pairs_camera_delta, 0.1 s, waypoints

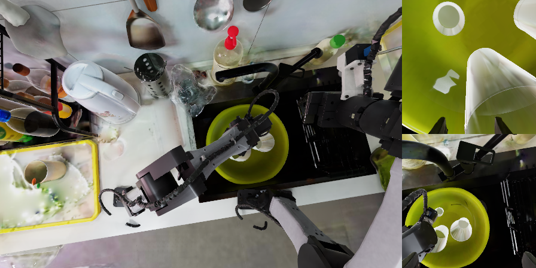R 282 -70 416, 3 -31 95, 100 0 -3, 93. L 126 44 718, 6 19 98, 86 49 -15, 45. Camera 873, -2 -13 -99

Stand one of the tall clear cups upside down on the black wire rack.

L: position x=-1 y=+4 z=+19 rotation rx=-0.1 ry=-0.4 rz=+0.3 grip=-1
